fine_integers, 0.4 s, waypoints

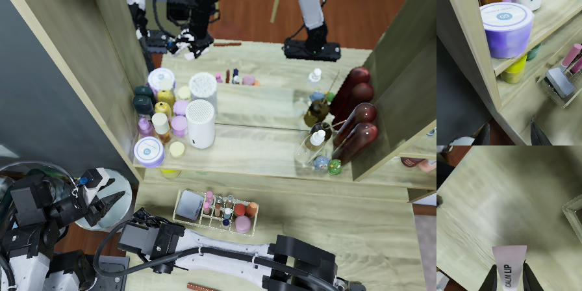R 80 101 52, 7 16 -99, 74 -67 -6, 24. L 207 237 141, 62 -62 -48, -71 -70 0, 38. Camera 16 -23 896, 40 2 -92, 8 -100 1
8021,10088,5187,-27655,-12087,-1871,2394,20663,23698,14060,22288,-9248,13119,3788

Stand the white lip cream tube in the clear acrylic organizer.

10861,10564,12092,-24234,-11605,-10421,1698,20648,23670,14047,22284,-9249,13114,3860
